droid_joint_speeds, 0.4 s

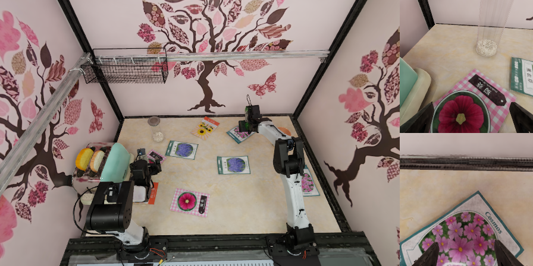R joints 9 143 119 -28 3 5, 624 -221 38, 62 3 -79, 4 -100 -1, 67. L joints 1 91 21 46 -7 -4, 381 335 68, 90 16 -42, 17 -99 0, 94. Camera -119 67 888, 64 -1 -77, -2 -100 -1

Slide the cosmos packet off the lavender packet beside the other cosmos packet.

[-0.02, 0.25, 0.27, 0.12, -0.01, -0.03, 0.00, 0.00, 0.00, 0.00, 0.00, 0.00, 0.00, 0.00]
